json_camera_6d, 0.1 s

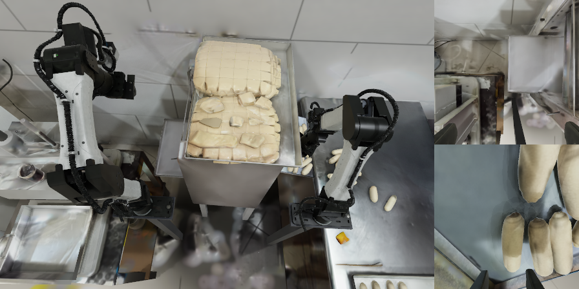R 333 30 1054, -30 40 86, 76 65 -4, 32. L -298 -159 714, 0 1 100, 100 4 0, 94. Camera 1047, 0 -46 -89
{"right": {"position": [0.333, 0.030, 1.054], "rotation": [0.574, -0.647, 0.502, 0.762, 0.647, -0.037], "gripper": 0.032}, "left": {"position": [-0.298, -0.159, 0.714], "rotation": [0.040, -0.999, 0.011, 0.999, 0.040, -0.001], "gripper": 0.094}}

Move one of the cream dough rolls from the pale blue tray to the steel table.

{"right": {"position": [0.329, 0.037, 1.059], "rotation": [0.572, -0.638, 0.515, 0.760, 0.648, -0.043], "gripper": 0.032}, "left": {"position": [-0.298, -0.159, 0.714], "rotation": [0.040, -0.999, 0.011, 0.999, 0.040, -0.001], "gripper": 0.094}}
